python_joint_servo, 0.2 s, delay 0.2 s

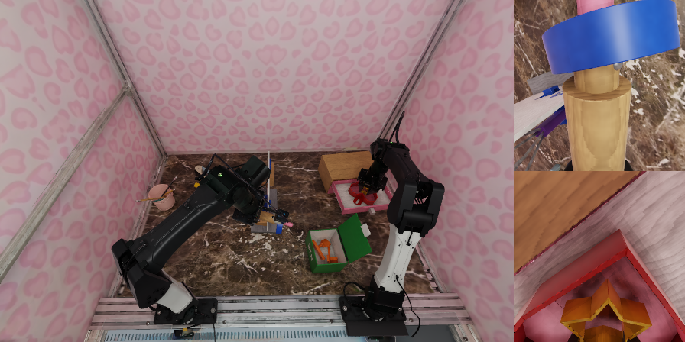R joints -11 123 108 -74 0 20, 411 -388 96, 1 0 -100, -53 -85 -1, 27. L joints -45 88 96 -78 3 69, 226 65 255, 20 -27 -94, -88 38 -30, 27. Camera -114 59 873, 64 1 -77, -1 -100 -2
right.servo_j([-0.198, 2.144, 1.890, -1.288, -0.001, 0.347])
right.gripper.move(0.027)
left.servo_j([-0.787, 1.543, 1.675, -1.359, 0.044, 1.212])
left.gripper.move(0.027)

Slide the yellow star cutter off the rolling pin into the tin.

right.servo_j([-0.200, 2.140, 1.878, -1.268, 0.006, 0.354])
right.gripper.move(0.017)
left.gripper.move(0.017)
